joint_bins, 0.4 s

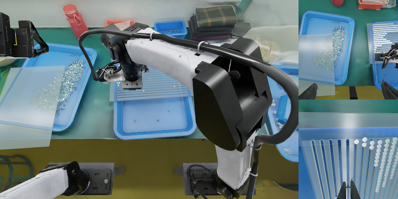R joints 42 122 99 -58 1 -52, 330 68 59, 12 9 -99, 99 7 12, 5. L joints 14 77 100 -84 7 11, 276 275 311, 49 0 -87, 1 -100 1, 92. Camera 50 1 552, 40 0 -91, 0 -100 0

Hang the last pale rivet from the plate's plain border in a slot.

128 127 127 128 128 128 3 128 128 128 128 128 128 255
